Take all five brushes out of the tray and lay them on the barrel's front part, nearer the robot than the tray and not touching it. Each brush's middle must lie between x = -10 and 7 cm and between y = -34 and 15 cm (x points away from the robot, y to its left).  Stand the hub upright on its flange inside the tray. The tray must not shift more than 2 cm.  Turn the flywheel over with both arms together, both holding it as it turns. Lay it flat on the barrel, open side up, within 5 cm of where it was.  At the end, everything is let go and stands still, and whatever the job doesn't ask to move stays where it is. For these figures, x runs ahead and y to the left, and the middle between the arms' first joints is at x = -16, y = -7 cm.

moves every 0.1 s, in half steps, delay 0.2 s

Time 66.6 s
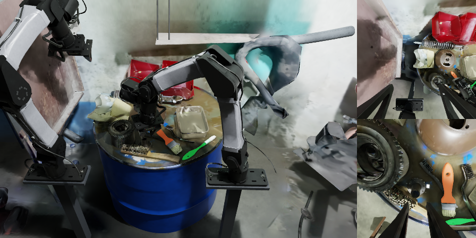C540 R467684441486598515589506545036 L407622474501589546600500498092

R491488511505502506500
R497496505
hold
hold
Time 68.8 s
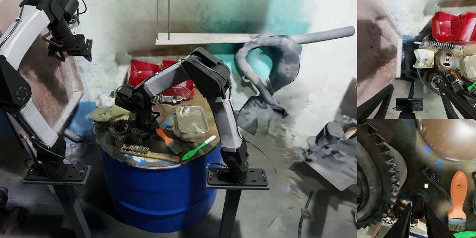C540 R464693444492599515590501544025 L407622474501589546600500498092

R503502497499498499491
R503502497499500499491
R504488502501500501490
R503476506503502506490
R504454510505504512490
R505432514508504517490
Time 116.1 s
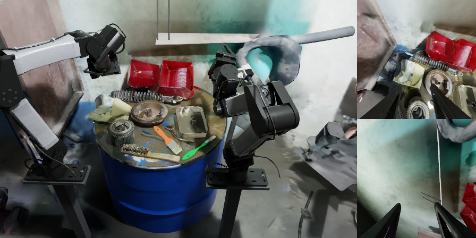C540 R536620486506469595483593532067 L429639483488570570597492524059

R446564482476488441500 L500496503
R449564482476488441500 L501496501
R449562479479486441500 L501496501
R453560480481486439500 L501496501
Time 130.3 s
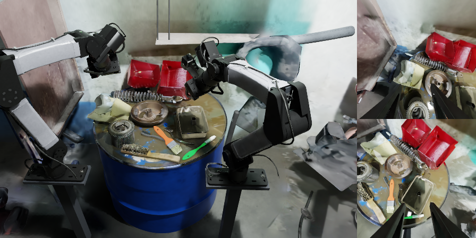C540 R510650464467574558579489560049 L429639483488570571597492524059

R497498505
hold
hold
hold
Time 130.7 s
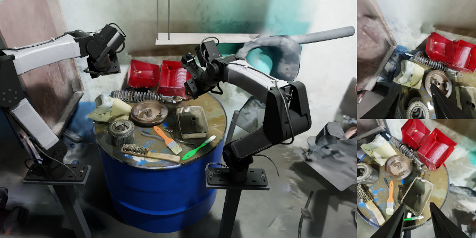C540 R510650465466573559579488560049 L429639483488570571597492524059

hold
hold
hold
hold
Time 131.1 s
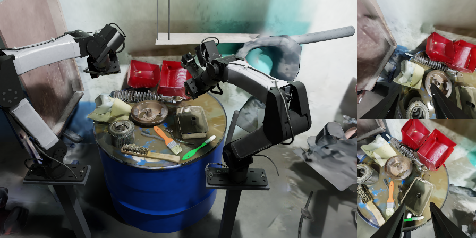C540 R510650465466573559580489559049 L429639483488570571597492524059

hold
hold
hold
hold
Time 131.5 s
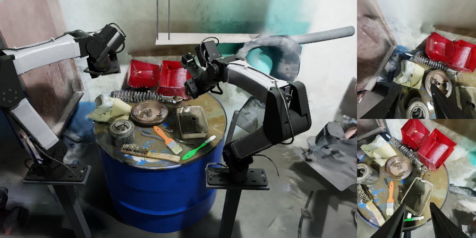C540 R510650465466573559580489559049 L429639483488570571597492524059

hold
hold
hold
hold
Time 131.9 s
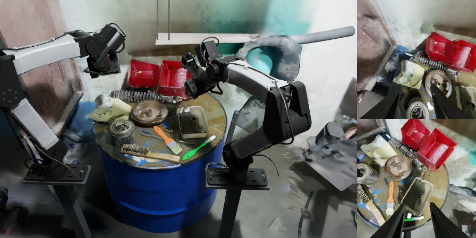C540 R510650465466573559580489559049 L429639483488570571597492524059

done
